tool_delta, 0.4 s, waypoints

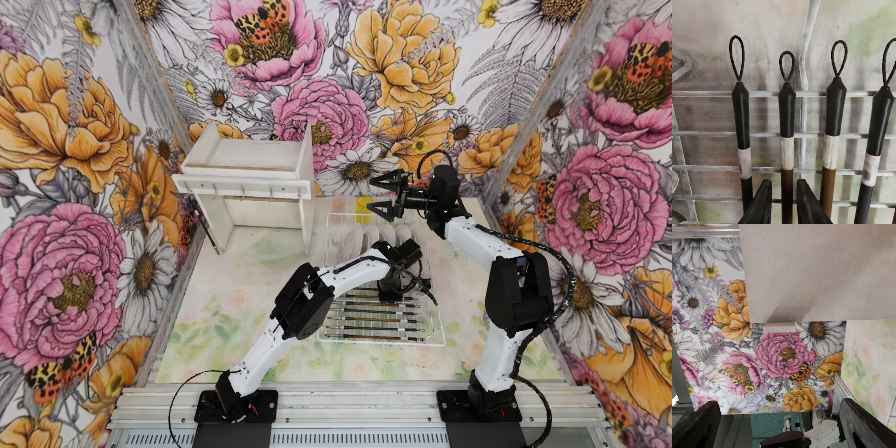R 100 545 573, -99 1 14, 0 100 -2, 87. L 173 830 415, 20 98 5, -5 6 -100, 18. Camera 873, 0 76 65, 100 0 0

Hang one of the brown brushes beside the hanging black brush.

R500500500500500500499 L501499494501501500482
